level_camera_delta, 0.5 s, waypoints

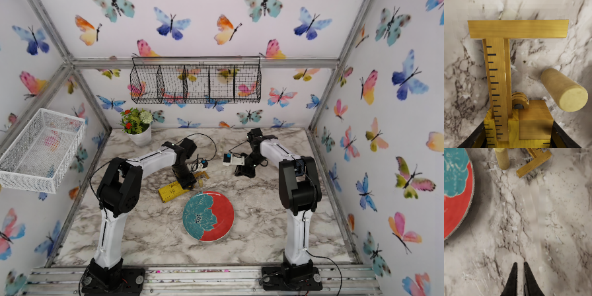R 68 815 519, -49 87 1, 6 3 100, 7. L -155 865 503, 11 99 5, 51 -1 -86, 60. Camera 884, 0 77 63, 100 0 0

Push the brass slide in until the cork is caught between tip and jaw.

R500500500500500500499 L515499515500544497494
